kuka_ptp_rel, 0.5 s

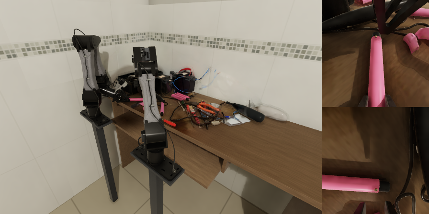R joints 54 138 123 -64 4 1, 313 181 52, 16 12 -98, 79 -61 5, 24. L joints 43 101 27 -12 66 87, 247 260 14, 64 -65 -41, -71 -70 1, 19. Camera -314 -545 490, 64 59 -49, 68 -74 0

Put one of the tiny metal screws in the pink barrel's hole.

R: PTP_REL {A1 -0.11, A2 1.88, A3 0.62, A4 1.27, A5 -0.03, A6 -0.12}
R: GRIP(15.4)
L: PTP_REL {A1 0.00, A2 0.00, A3 0.24, A4 -0.53, A5 -0.17, A6 0.60}
L: GRIP(0.0)
